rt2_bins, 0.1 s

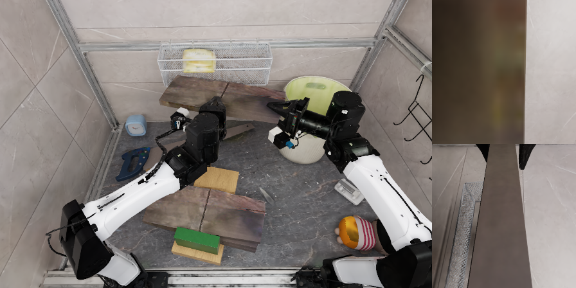R 365 -113 431, 56 83 -5, 4 3 100, 19. L 390 41 430, 99 -14 -1, 1 3 100, 28. Camera -134 34 876, 64 1 -77, 0 -100 -2

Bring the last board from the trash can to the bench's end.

0 128 128 129 128 127 128 255 128 128 126 129 128 128 68
